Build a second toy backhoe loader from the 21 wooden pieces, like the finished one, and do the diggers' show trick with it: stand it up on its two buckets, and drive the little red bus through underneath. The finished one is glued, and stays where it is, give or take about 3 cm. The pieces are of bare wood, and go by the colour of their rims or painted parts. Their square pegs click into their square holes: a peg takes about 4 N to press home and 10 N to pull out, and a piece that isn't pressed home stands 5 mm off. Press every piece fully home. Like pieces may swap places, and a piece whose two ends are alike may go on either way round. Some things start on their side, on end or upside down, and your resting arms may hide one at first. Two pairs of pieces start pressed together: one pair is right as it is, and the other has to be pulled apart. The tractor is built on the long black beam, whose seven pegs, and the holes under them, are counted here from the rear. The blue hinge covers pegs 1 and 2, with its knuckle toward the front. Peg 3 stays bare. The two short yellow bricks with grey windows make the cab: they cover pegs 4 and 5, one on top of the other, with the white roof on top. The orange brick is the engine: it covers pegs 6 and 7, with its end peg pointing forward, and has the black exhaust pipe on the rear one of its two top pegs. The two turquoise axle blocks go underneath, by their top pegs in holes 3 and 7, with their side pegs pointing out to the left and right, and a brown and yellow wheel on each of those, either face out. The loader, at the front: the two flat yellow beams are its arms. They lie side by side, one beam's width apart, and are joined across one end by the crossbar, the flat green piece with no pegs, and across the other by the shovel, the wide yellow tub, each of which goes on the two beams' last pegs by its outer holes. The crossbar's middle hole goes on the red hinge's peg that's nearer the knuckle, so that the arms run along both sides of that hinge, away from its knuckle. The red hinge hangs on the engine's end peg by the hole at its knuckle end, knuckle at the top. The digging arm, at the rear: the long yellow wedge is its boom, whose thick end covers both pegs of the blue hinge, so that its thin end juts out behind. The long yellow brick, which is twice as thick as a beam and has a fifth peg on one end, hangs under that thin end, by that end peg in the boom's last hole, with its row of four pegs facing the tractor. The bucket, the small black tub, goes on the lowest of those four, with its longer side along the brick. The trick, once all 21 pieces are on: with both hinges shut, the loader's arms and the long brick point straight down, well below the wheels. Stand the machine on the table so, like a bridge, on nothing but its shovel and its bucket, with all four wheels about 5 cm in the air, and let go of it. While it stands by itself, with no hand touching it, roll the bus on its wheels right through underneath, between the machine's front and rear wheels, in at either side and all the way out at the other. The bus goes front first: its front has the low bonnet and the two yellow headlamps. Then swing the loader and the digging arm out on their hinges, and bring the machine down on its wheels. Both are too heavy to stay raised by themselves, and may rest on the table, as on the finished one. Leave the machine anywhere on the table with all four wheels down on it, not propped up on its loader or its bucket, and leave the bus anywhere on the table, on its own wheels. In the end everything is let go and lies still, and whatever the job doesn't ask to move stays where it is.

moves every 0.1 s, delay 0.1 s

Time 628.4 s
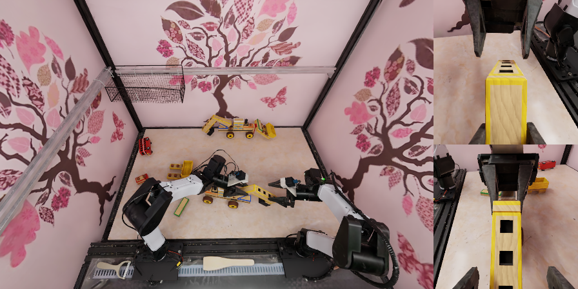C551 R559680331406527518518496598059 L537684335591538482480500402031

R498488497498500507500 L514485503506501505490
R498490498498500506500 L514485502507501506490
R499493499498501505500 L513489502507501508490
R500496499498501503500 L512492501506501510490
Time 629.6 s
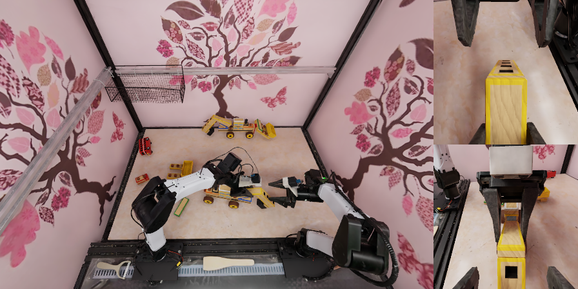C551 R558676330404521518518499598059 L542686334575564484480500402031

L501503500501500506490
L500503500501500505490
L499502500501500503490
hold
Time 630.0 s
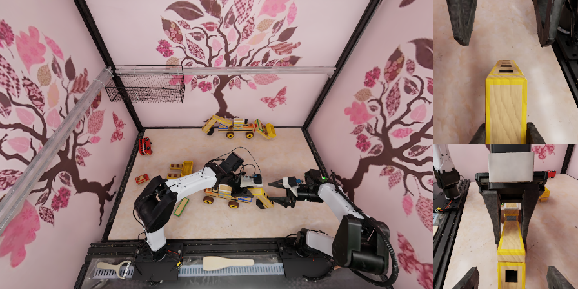C551 R558676330404521518518499598059 L542687334573567485480500402031

hold
hold
hold
hold
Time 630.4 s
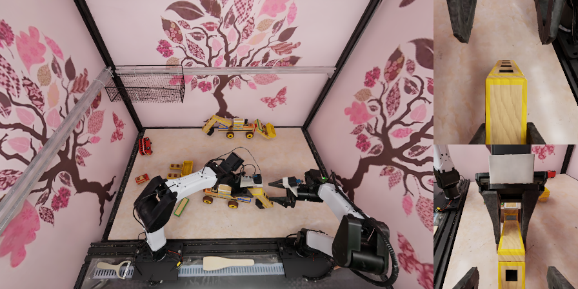C551 R558676330404521518518498598059 L542687334572568485480500402031

hold
hold
hold
hold
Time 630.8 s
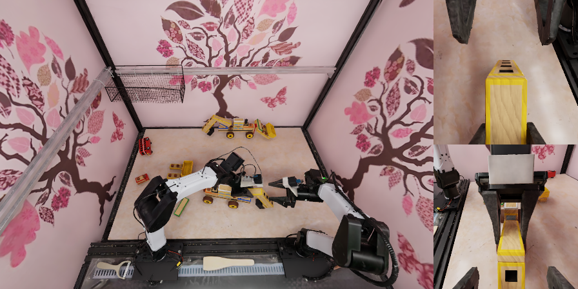C551 R558676330404521518518498598059 L542687334572568485480500402031

hold
L500501500500500500529
L500501500500500500529
L501499501500500499521
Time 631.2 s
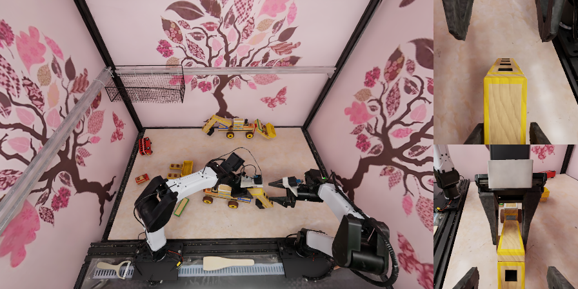C551 R558676330404521518518498598059 L541690333569571484480498402058

L504490503502500496500
L505486503502500495500
L505487503502500495500
L499476506503500493500
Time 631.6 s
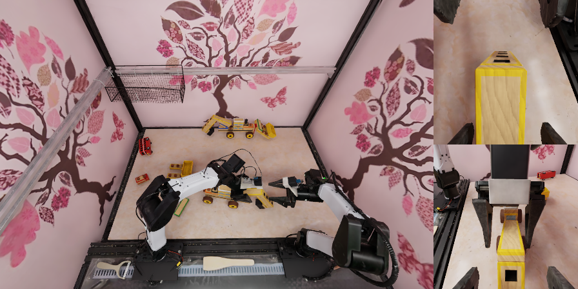C551 R558676330404521518518498598059 L541691333568571484480497402058

L493467508504499492500
L486458507504500492500
L480454507503501493500
L472459505501501496500
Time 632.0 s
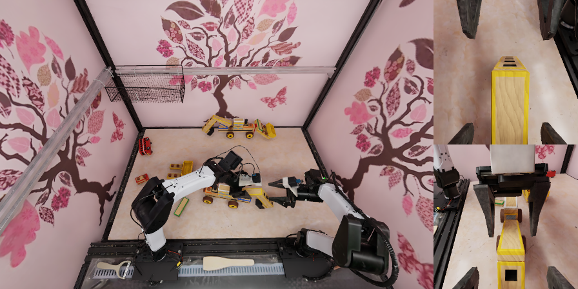C551 R558676330404521518518498598059 L538683336572568489482503402058

L467464503500501498500
L465468500500501499500
L464481498500499502500
L464492498501497503500
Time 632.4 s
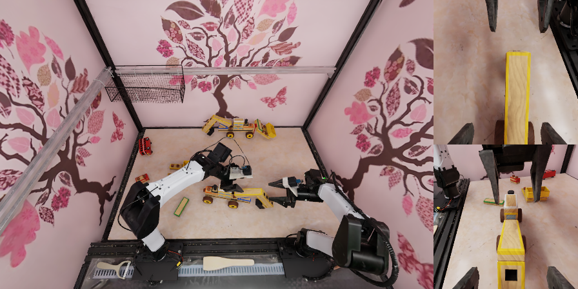C551 R558676330404521518518498598059 L528675340572569492485505401058

L463503498500495505500
L460513499500493507500
L456515503501492509500
L453513506502490510500
